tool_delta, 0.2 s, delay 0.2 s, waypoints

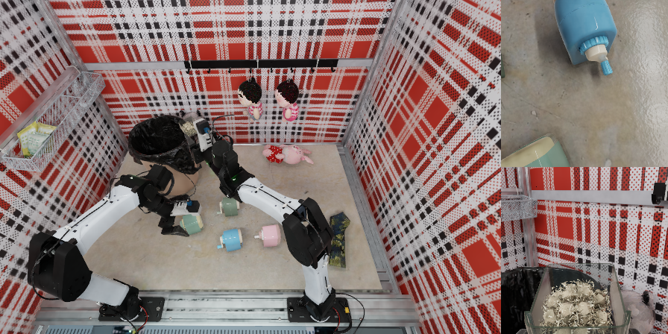R -194 531 587, -60 -12 79, 79 -1 61, 54. L -226 747 378, 55 83 -6, -11 0 -99, 87. Camera 900, -1 77 64, 100 2 0

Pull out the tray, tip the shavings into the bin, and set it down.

R520460544496518500490 L449504476493497499501
